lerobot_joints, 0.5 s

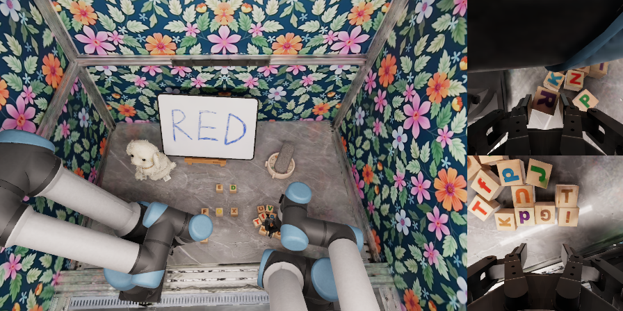R joints -189 -123 156 -111 -87 12, 164 -186 80, -19 8 -98, -36 -93 -1, 46. L joints -276 -121 155 -93 -87 -175, 139 228 79, 11 52 -85, 98 -20 0, 35. Camera -152 -16 1115, 55 1 -84, 5 -100 2
{"right_j1.pos": -189.3, "right_j2.pos": -123.4, "right_j3.pos": 156.4, "right_j4.pos": -111.3, "right_j5.pos": -87.4, "right_j6.pos": 11.6, "right_grip.pos": 54, "left_j1.pos": -276.4, "left_j2.pos": -120.5, "left_j3.pos": 155.2, "left_j4.pos": -93.0, "left_j5.pos": -87.1, "left_j6.pos": -175.4, "left_grip.pos": 41}

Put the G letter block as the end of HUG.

{"right_j1.pos": -189.9, "right_j2.pos": -109.9, "right_j3.pos": 158.8, "right_j4.pos": -122.9, "right_j5.pos": -87.2, "right_j6.pos": 10.2, "right_grip.pos": 54, "left_j1.pos": -253.6, "left_j2.pos": -102.3, "left_j3.pos": 143.7, "left_j4.pos": -101.7, "left_j5.pos": -80.9, "left_j6.pos": -164.8, "left_grip.pos": 0}
